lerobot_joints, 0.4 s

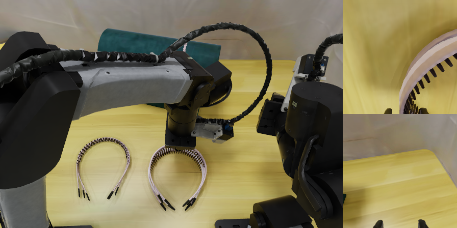R joints 11 22 29 -35 25 10, 219 -260 208, 87 -26 -42, -27 -96 3, 31. L joints -55 112 80 -59 -1 41, 209 -61 48, 1 1 -100, -99 10 -1, 25. Camera -58 -21 592, 54 -4 -84, -4 -100 2
{"right_j1.pos": 11.1, "right_j2.pos": 21.6, "right_j3.pos": 29.1, "right_j4.pos": -35.2, "right_j5.pos": 25.2, "right_j6.pos": 10.3, "right_grip.pos": 34, "left_j1.pos": -54.8, "left_j2.pos": 112.1, "left_j3.pos": 80.5, "left_j4.pos": -58.5, "left_j5.pos": -0.9, "left_j6.pos": 41.2, "left_grip.pos": 27}

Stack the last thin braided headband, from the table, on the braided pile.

{"right_j1.pos": 11.1, "right_j2.pos": 21.6, "right_j3.pos": 29.1, "right_j4.pos": -35.2, "right_j5.pos": 25.2, "right_j6.pos": 10.3, "right_grip.pos": 34, "left_j1.pos": -52.3, "left_j2.pos": 103.7, "left_j3.pos": 80.8, "left_j4.pos": -65.4, "left_j5.pos": -1.2, "left_j6.pos": 37.4, "left_grip.pos": 28}
